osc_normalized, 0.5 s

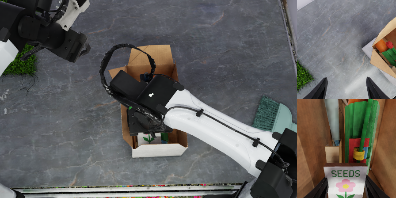R 208 -45 113, 8 0 -100, 9 -100 1, 61. L 384 137 235, 36 -33 -87, -57 -82 7, 66. Camera 0 -2 850, 36 -6 -93, -2 -100 5

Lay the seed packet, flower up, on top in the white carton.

[0.002, 0.002, 0.003, 0.000, 0.000, 0.000, -0.18, 0.000, 0.000, 0.000, 0.000, 0.000, 0.000, -0.40]
